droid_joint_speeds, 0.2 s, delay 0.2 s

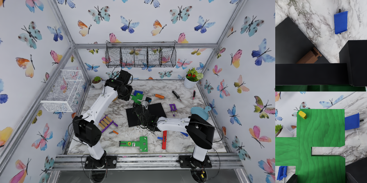R joints 59 106 63 18 38 56, 344 66 158, 90 29 -34, 3 -80 -60, 55. L joints -25 99 103 -66 2 -94, 372 126 239, 41 -22 -89, 83 -32 46, 41. Camera -117 68 881, 63 0 -78, -1 -100 0

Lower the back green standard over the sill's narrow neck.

[0.01, 0.00, 0.00, -0.01, 0.00, 0.01, 0.86, -0.01, 0.01, 0.00, 0.01, -0.01, 0.03, 1.00]
